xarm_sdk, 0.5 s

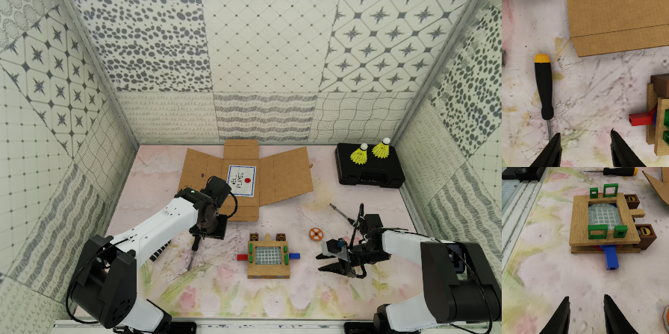R 187 -162 61, -2 85 -53, 100 1 -1, 32. L 269 174 104, 19 -2 -98, -12 -99 0, 46. Camera -109 49 882, 64 1 -77, 0 -100 0
right.set_servo_cartesian([187.1, -162.3, 61.4, -178.8, -58.0, 89.8])
right.set_gripper_position(301)
left.set_servo_cartesian([269.1, 173.9, 104.0, -179.9, -10.8, -6.7])
left.set_gripper_position(430)

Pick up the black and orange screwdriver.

right.set_servo_cartesian([187.1, -162.1, 61.5, -178.8, -58.0, 89.8])
right.set_gripper_position(312)
left.set_servo_cartesian([231.7, 249.4, 87.6, -179.9, -17.2, -7.7])
left.set_gripper_position(431)
